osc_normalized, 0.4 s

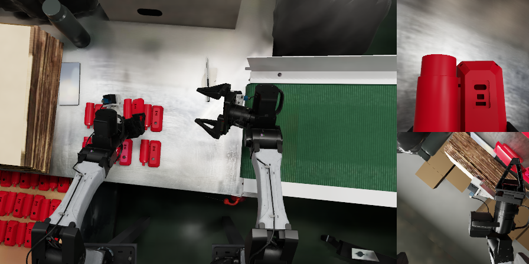R 461 -87 246, 29 93 -24, -75 7 -66, 94. L 458 134 75, 58 -25 -78, 9 -93 36, 70. Camera 286 -92 1083, 12 1 -99, 0 -100 -1

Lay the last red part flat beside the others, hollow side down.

[0.000, 0.000, 0.000, 0.000, 0.000, 0.000, -0.99, -0.064, 0.158, -0.139, 0.383, -0.004, -0.107, -0.24]
